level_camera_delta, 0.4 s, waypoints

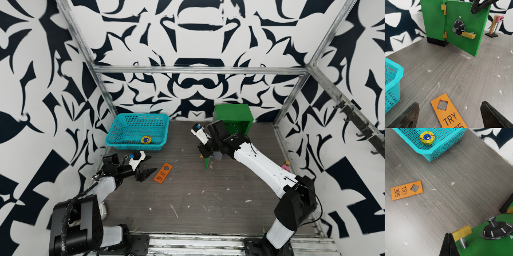R 47 654 438, -46 77 44, 68 0 73, 0. L -193 717 381, 84 27 48, 49 0 -87, 76. Camera 873, 1 76 65, 100 -1 0

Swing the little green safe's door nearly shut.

R558501478499511499500 L500500500500499500500
